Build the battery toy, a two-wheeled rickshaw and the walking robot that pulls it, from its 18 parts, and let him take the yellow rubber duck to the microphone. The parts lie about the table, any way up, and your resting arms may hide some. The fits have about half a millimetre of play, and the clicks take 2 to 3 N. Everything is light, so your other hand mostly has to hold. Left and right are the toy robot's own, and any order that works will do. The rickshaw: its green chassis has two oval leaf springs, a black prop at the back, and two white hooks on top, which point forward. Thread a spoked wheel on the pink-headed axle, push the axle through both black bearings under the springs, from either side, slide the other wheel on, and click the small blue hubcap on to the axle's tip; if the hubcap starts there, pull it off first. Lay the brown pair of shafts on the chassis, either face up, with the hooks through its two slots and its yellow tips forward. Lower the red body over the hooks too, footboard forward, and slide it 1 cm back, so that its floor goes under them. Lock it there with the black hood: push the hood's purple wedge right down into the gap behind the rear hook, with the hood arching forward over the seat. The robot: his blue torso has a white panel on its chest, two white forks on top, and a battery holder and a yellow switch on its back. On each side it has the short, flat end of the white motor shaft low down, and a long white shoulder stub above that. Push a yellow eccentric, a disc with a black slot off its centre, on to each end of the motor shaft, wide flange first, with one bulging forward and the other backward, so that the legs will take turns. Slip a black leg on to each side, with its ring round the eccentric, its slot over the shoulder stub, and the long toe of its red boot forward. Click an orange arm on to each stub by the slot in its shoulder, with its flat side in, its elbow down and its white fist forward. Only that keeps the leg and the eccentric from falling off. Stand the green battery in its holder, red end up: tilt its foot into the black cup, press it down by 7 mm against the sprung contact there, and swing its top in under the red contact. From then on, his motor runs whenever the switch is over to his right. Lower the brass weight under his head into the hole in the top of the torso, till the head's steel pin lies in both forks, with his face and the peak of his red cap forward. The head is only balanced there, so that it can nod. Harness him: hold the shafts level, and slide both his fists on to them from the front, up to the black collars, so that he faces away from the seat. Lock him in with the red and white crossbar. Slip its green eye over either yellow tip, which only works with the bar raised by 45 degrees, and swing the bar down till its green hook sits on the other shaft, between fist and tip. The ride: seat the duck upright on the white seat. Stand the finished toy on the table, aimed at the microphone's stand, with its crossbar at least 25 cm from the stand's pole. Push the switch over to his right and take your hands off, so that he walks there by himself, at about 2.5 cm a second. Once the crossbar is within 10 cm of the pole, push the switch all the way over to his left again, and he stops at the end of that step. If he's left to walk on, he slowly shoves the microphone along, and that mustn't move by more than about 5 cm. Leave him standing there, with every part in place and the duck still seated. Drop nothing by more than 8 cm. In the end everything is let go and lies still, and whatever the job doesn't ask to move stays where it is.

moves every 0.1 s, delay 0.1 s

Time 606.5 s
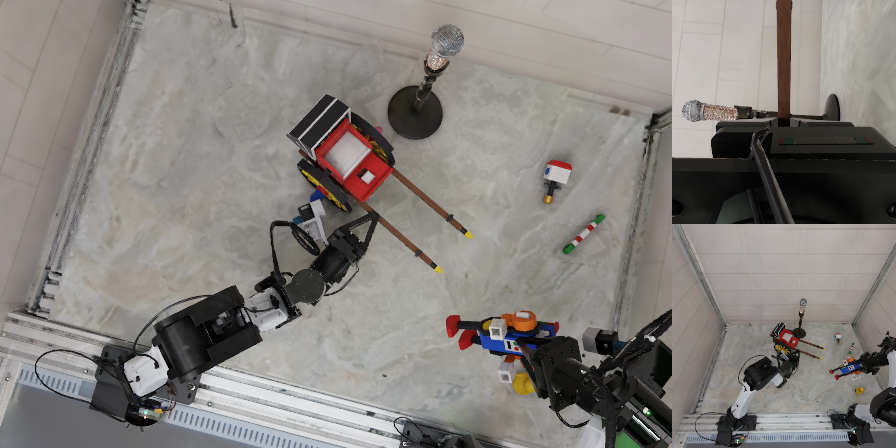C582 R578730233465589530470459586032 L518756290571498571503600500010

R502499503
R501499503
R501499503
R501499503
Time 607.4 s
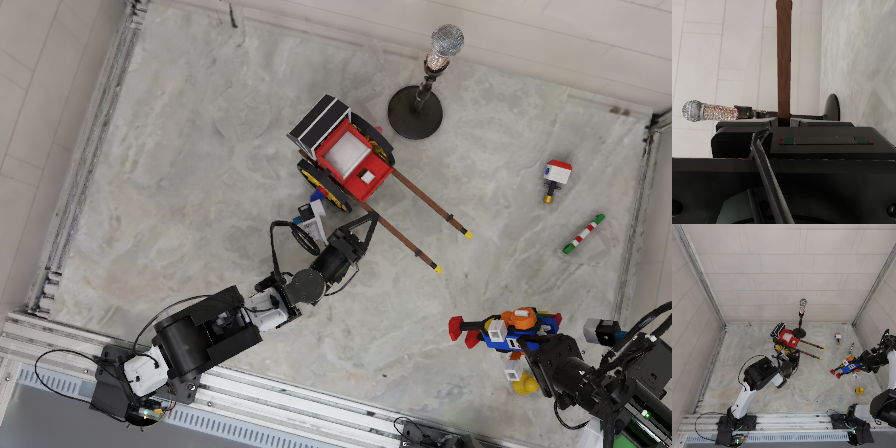C582 R578728234469590531452457576032 L518756290571498571503600500010

R507502508514465483490
R508505511514464484490
R509508512514463486490
R509512513514463487490
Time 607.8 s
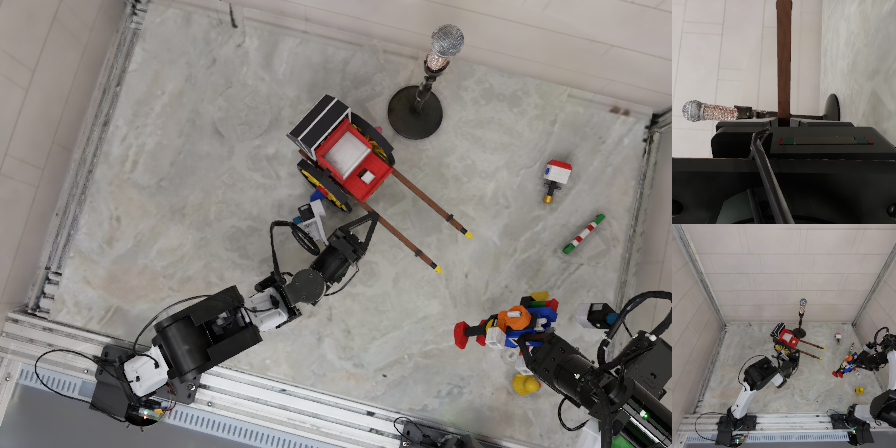C582 R578728235472590533424458550032 L518756290571498571503600500010

R508515514514462488490
R507515515515462489490
R506516515515463490490
R504518514515463491490
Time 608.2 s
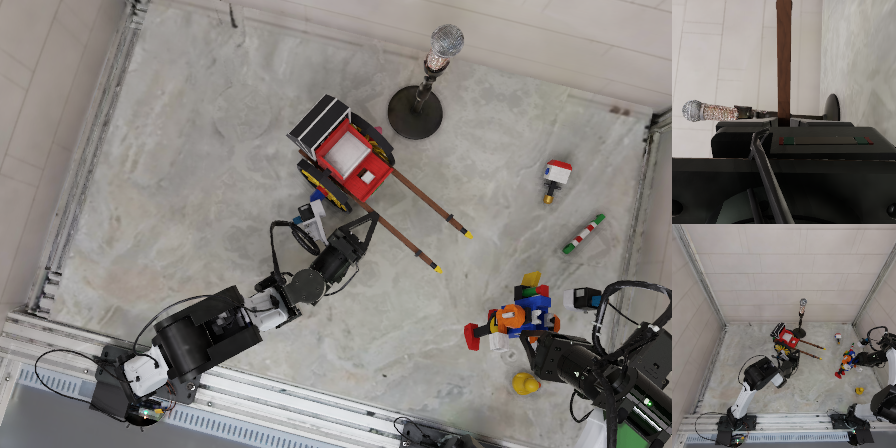C582 R580730238472590534407466514032 L518756290571498571503600500010

R503518514516463492490
R502517514517463492490
R502516514517463493490
R502516514517464493490
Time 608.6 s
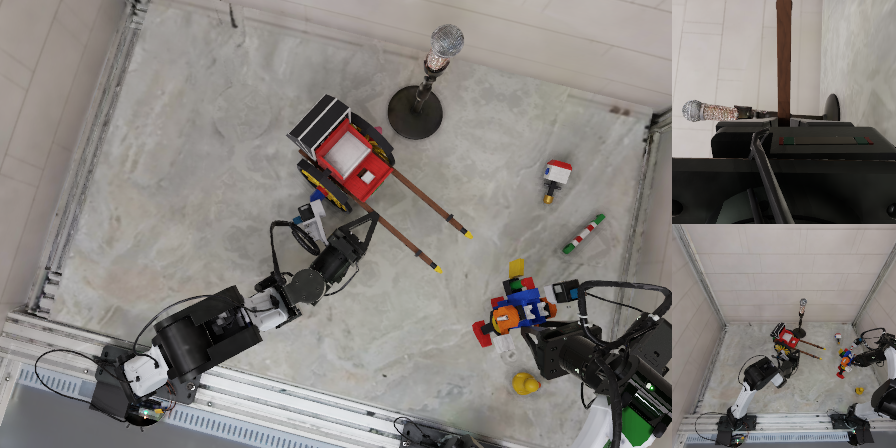C582 R581734240470589535405476480031 L518756290571498571503600500010

R502517514517464493490
R501516513518465493490
R501516513518466493490
R492516516514474497490
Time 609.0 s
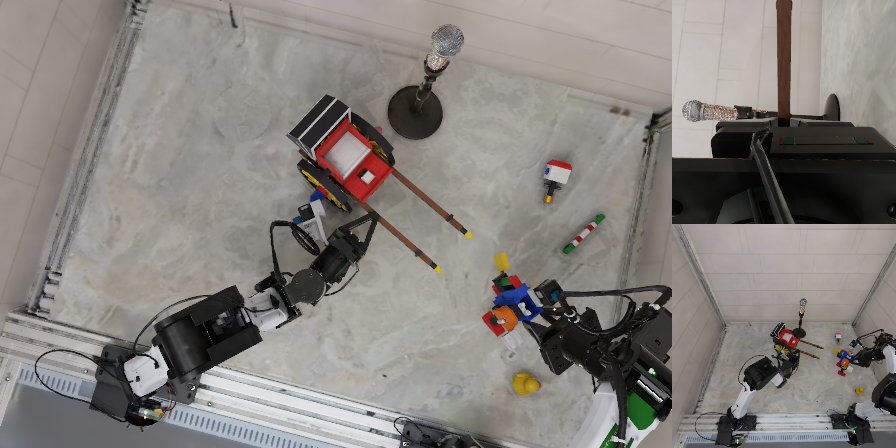C582 R583738243467587537419495441031 L518756290571498571503600500010

R484517520510482499490
R479514521506490502490
R476510521504495504490
R484506514502499505490
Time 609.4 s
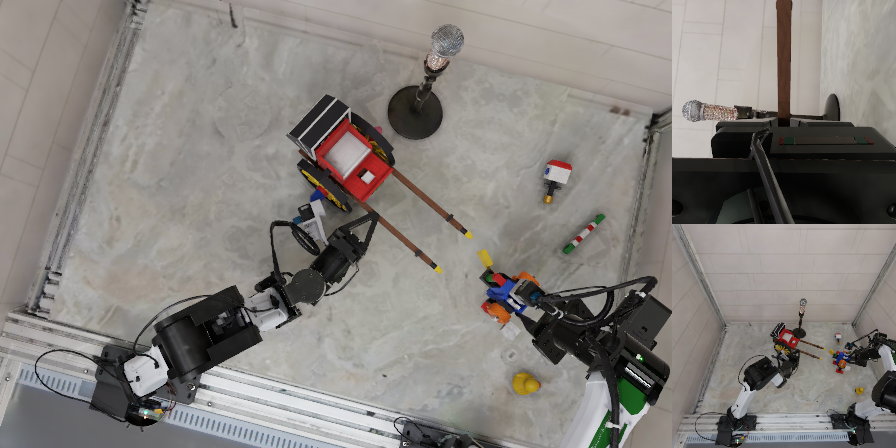C582 R580742248465586538433506426031 L518756290571498571503600500010

R491505508501502506490
R494505503500503507490
R494505502499502507490
R493505501499502507490
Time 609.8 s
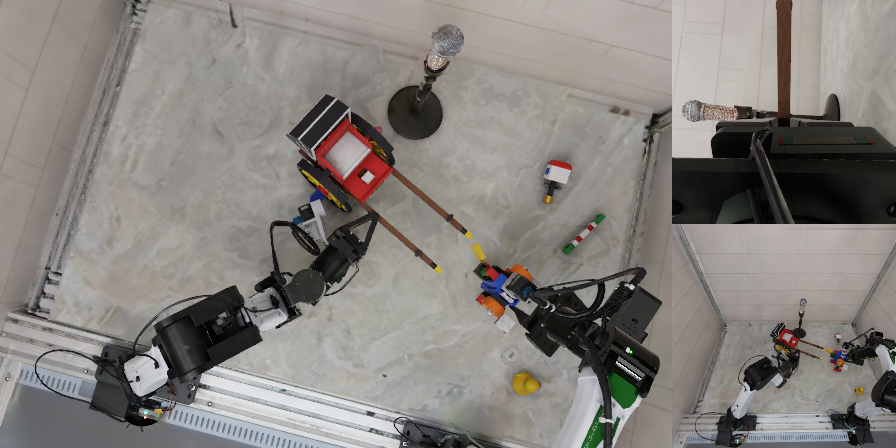C582 R578742250465585539434508425031 L518756290571498571503600500010

R493505501499502507490
R494505501499502507490
R494505501499502507490
R494505501499502507490
R494505501499502507490
R494505501499502507490
R494505501499502506490
R496505500499502505490
R498502500
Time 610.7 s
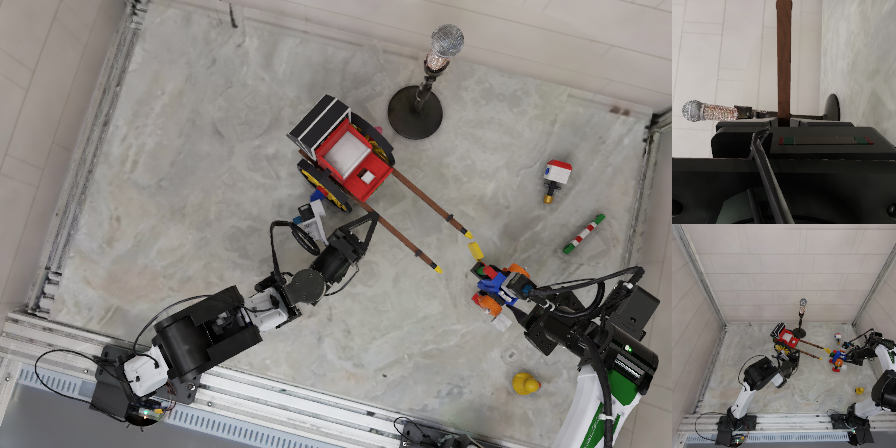C582 R577743250462584539433505426031 L518756290571498571503600500010

hold
hold
hold
hold
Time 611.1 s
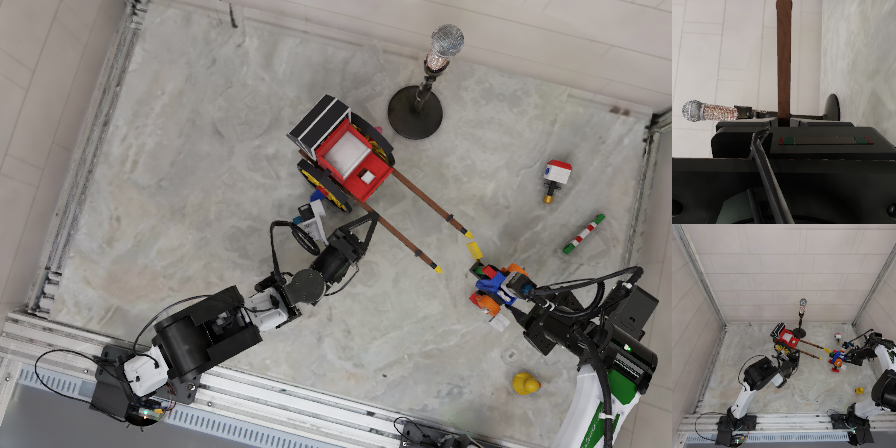C582 R577743251461583540433504426031 L518756290571498571503600500010

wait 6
R496501503
R493501507
R491500509
R489499511
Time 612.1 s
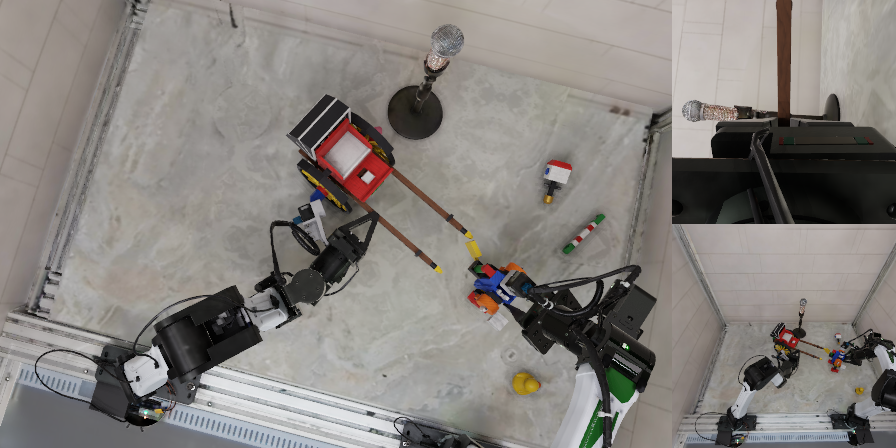C582 R576743251461583539432503427031 L518756290571498571503600500010

R489500511
R490500511
R490500512500500498490
R491500512
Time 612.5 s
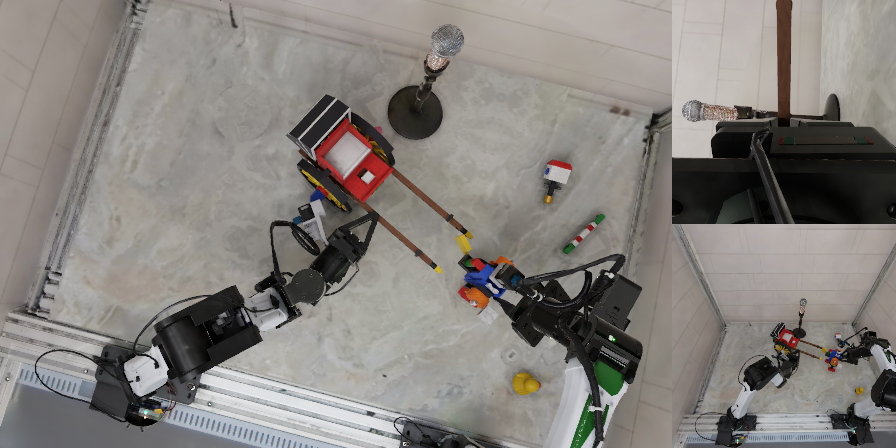C582 R571743254459583539433502426031 L518756290571498571503600500010

R492500512
R493500512
R494499513500501497490
R494499513500501497490
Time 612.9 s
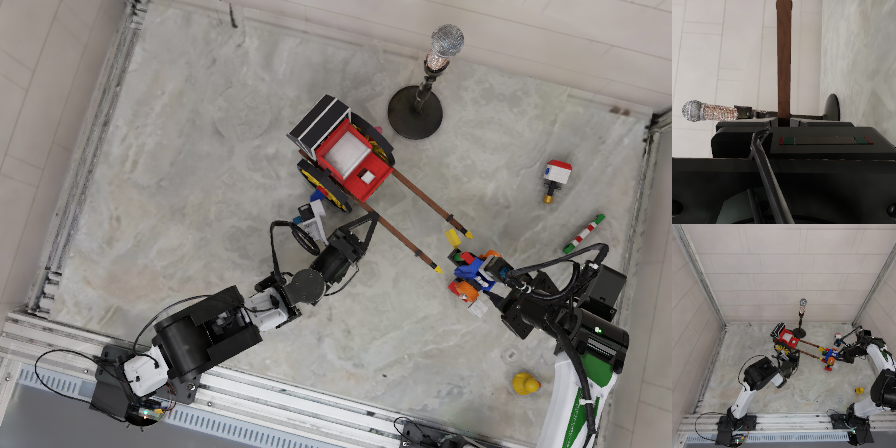C582 R567743257458582538433500426031 L518756290571498571503600500010

R499499511500501496490
R501498511501501496490
R502496511502501495490
R501495512502501495490
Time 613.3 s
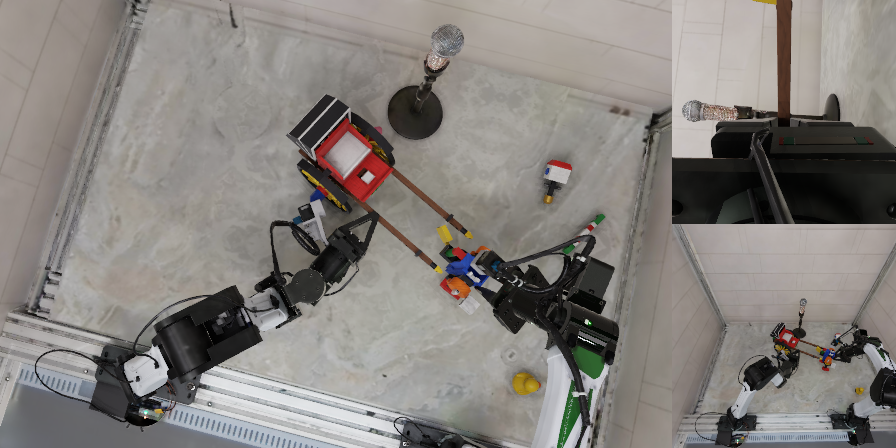C582 R564744259457583536433498426031 L518756290571498571503600500010

R500495513502501494490
R500495514502501494490
R501494514503501494490
R503494513503501494490
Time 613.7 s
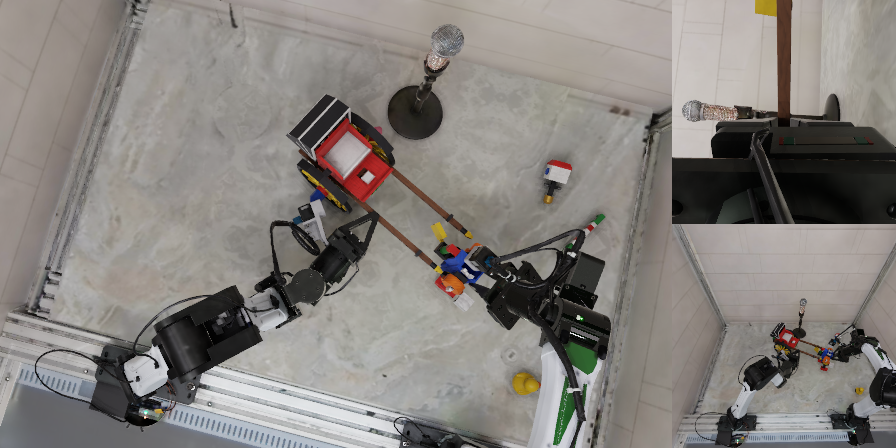C582 R562745260457583535433497426031 L518756290571498571503600500010

R506493511504501494490
R507493510504501494490
R508493509504501495490
R507493509503500495490
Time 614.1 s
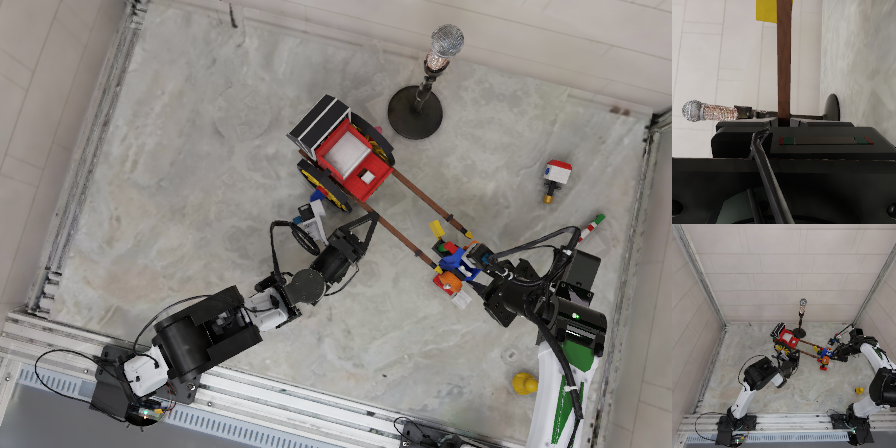C582 R561745261457583536433497426031 L518756290571498571503600500010

R507493509503500495490
R507493509503500495490
R507493508504500495490
R507493508504500495490
